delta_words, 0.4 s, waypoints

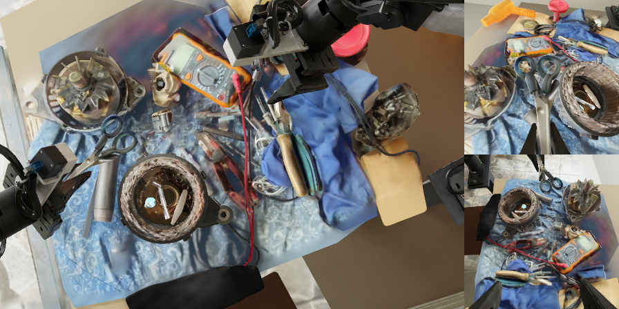R 39 781 242, -60 75 -30, -40 5 92, 76. L -218 886 122, 65 55 52, 64 -4 -77, 11. Camera 1036, 0 99 17, 100 0 0

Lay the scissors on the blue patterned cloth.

R right 9 up 22 away 3 tipaway 1 ccw 1 tipleft 3 open 1 L left 52 down 23 near 24 tipnear 1 ccw 14 tipleft 1 close 11
